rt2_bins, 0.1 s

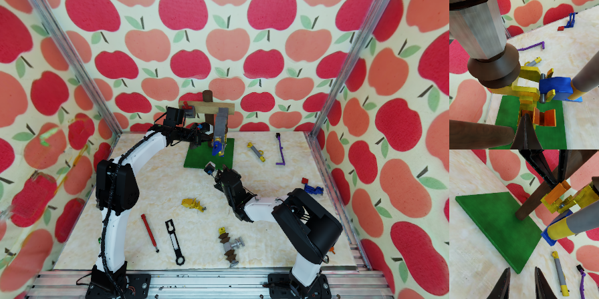R 399 -45 124, 92 26 -30, 39 -69 61, 28. L 514 8 192, 23 -86 -45, -92 -5 -39, 0. Camera -59 -56 798, 65 0 -76, 0 -100 0

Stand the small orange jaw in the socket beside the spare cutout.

0 123 132 121 131 143 131 124 125 134 132 128 127 128 253
